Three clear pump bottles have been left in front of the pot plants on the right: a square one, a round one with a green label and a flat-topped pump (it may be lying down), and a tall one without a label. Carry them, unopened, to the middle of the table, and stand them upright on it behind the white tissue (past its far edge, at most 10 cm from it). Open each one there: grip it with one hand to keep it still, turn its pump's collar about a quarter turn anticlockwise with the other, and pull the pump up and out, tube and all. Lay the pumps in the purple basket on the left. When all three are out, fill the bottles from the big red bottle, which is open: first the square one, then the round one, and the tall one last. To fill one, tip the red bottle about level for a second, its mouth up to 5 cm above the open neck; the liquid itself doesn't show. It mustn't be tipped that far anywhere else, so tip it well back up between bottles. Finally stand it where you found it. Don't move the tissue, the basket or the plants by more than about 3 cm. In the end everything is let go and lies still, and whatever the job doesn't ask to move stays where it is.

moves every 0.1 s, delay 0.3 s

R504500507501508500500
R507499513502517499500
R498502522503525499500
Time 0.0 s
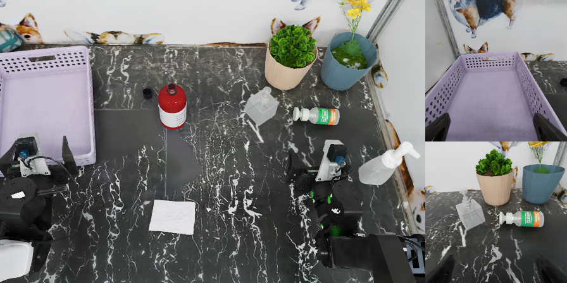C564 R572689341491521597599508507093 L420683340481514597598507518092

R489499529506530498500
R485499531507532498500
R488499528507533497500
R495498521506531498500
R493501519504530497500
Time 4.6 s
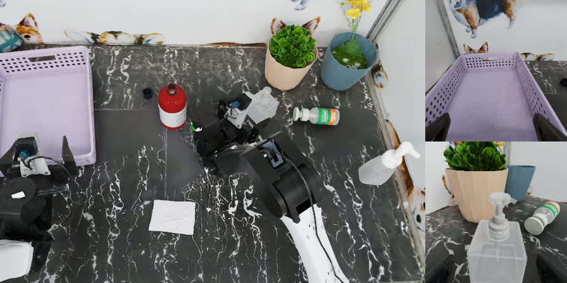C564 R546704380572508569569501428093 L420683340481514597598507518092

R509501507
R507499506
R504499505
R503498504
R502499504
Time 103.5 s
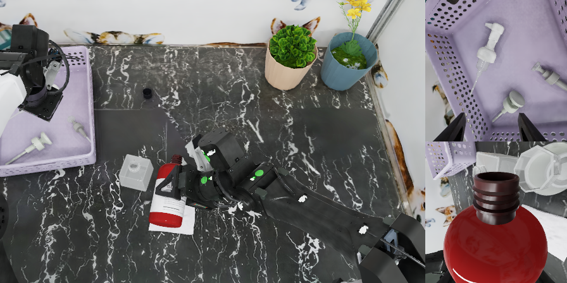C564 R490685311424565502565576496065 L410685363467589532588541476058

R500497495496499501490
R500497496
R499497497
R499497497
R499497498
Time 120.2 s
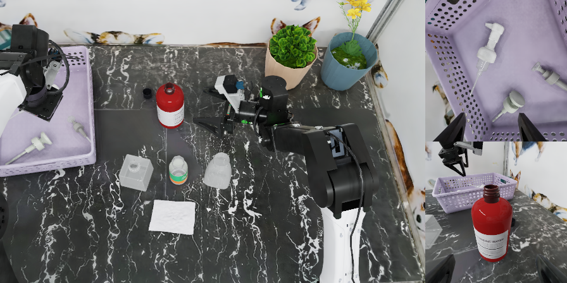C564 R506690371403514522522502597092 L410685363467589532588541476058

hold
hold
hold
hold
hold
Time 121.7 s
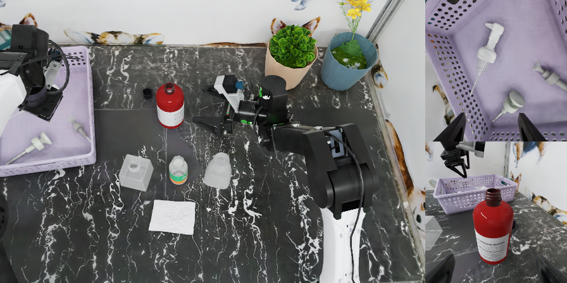C564 R505690370403513522522501598092 L410685363467589532588541476058

done
